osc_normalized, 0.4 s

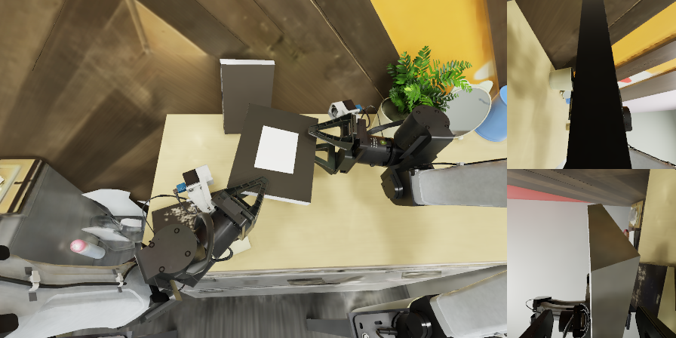R 330 -143 182, 22 98 -1, 6 -2 -100, 69. L 245 -41 170, 71 -70 4, -6 0 100, 20. Camera 47 3 558, 51 -7 -85, -7 -100 4

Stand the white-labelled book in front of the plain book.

[0.018, 0.064, 0.001, 0.000, 0.000, 0.000, -0.49, 0.000, 0.000, 0.000, 0.000, 0.000, 0.000, 1.00]
